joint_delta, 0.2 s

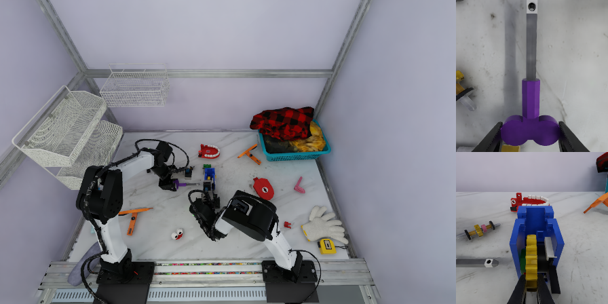R joints 62 123 48 50 56 22, 328 11 55, 97 3 -26, 4 -100 0, 11. L joints -14 113 79 -52 13 72, 358 175 45, 1 -23 -97, -100 -6 0, 54. Camera -105 -70 883, 62 -1 -79, -1 -100 1

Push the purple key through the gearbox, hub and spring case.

R500500500500500500489 L486506525488519496459
